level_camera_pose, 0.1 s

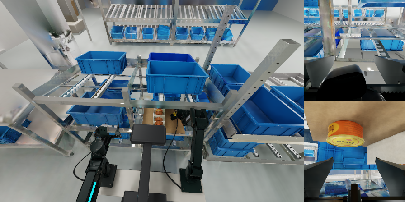R 231 923 630, -28 58 77, -94 1 -35, 83. L -267 692 371, 8 9 99, -100 1 8, 84. Camera 951, 0 76 65, 100 0 0
R558731408472558577406501465083 L433673343508509599400501508084

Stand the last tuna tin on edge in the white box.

R560734406468560573408501460084
